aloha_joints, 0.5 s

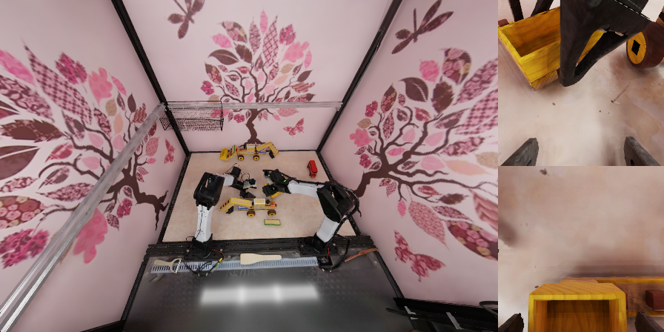R joints 34 103 59 -17 3 5, 350 -83 39, 44 23 -87, 46 -89 0, 84. L joints -21 122 71 -20 59 69, 334 23 26, -16 -85 -51, -98 18 0, 65. Camera -140 80 871, 64 -3 -77, -4 -100 0
[-0.358, 2.138, 1.245, -0.351, 1.023, 1.201, 0.70, 0.588, 1.791, 1.029, -0.294, 0.055, 0.090, 0.91]

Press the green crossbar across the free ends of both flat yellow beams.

[-0.358, 2.138, 1.245, -0.351, 1.023, 1.201, 0.70, 0.591, 1.639, 1.081, -0.506, 0.050, 0.090, 0.92]
